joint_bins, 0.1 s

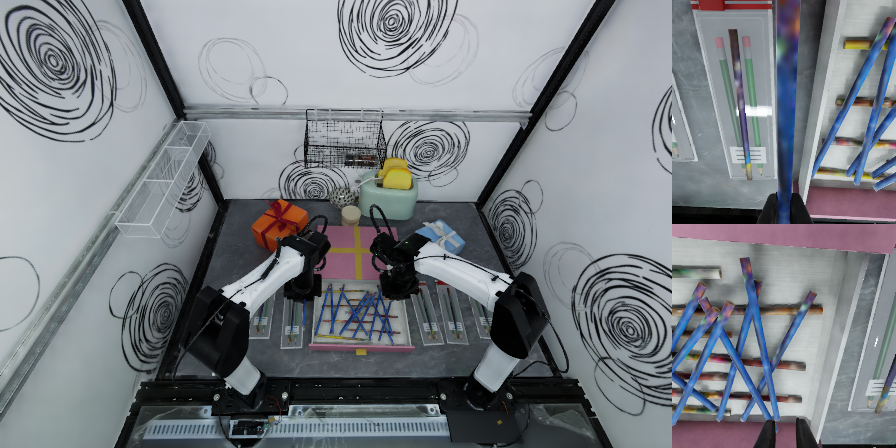R joints 41 102 82 -72 -1 37, 242 -98 111, -3 -2 -100, 5 -100 2, 15. L joints -32 92 71 -72 0 -31, 233 172 115, -3 2 -100, 3 -100 -2, 6. Camera -117 97 884, 64 -2 -77, -1 -100 2

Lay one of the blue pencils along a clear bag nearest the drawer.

129 130 122 137 128 127 42 139 122 111 139 128 136 0
